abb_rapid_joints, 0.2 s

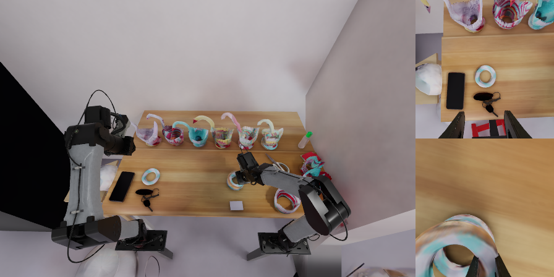R joints 31 90 46 -24 7 14, 295 -155 49, 39 10 -91, 26 -96 1, 17. L joints 12 77 99 -85 7 12, 277 349 319, 46 -2 -89, -3 -100 1, 45. Camera -120 24 881, 63 1 -78, 2 -100 1
T_ROB_R: MoveAbsJ [31.0,90.0,46.4,-23.6,6.8,14.4], vmax, fine, tool0;
T_ROB_R: g_MoveTo 17.4;
T_ROB_L: MoveAbsJ [11.8,77.5,99.0,-84.6,6.6,12.1], vmax, fine, tool0;
T_ROB_L: g_MoveTo 45.4;

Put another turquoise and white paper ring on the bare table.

T_ROB_R: MoveAbsJ [32.1,88.1,46.9,-25.1,7.4,15.8], vmax, fine, tool0;
T_ROB_R: g_MoveTo 13.6;
T_ROB_L: g_MoveTo 45.9;
